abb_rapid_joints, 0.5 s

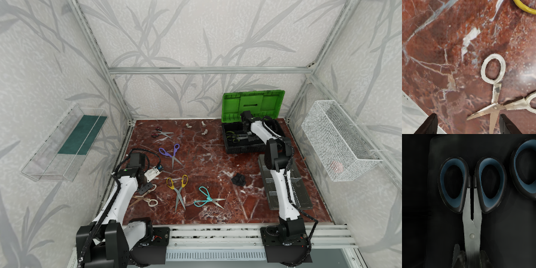R joints 10 149 127 -51 33 95, 566 -294 28, 35 -48 -80, -93 -9 -35, 12. L joints 5 63 38 -47 -8 56, 220 350 89, 29 17 -94, -71 -62 -33, 56. Camera -111 52 879, 63 1 -77, 0 -100 -1
T_ROB_R: MoveAbsJ [10.0,148.6,127.3,-50.7,32.6,95.4], vmax, fine, tool0;
T_ROB_R: g_MoveTo 12.2;
T_ROB_L: MoveAbsJ [5.1,63.3,38.4,-46.8,-8.0,56.4], vmax, fine, tool0;
T_ROB_L: g_MoveTo 56.0;

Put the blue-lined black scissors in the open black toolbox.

T_ROB_R: MoveAbsJ [9.8,149.5,129.8,-52.2,34.6,96.0], vmax, fine, tool0;
T_ROB_R: g_MoveTo 0.0;
T_ROB_L: g_MoveTo 56.7;
